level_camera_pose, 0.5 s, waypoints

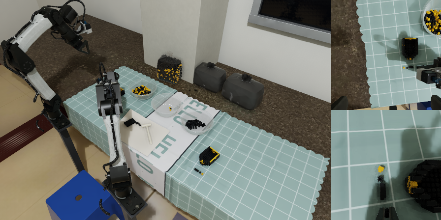R -341 882 1033, -41 75 53, 72 -10 69, 6. L -443 611 1126, 33 89 31, 71 -2 -70, 94. Camera 921, 0 69 73, 100 0 0
R415720508459575553572490569006 L389653532533589531571498430094

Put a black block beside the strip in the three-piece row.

R414725508457574551571494570001 L389653532534589531571498430094
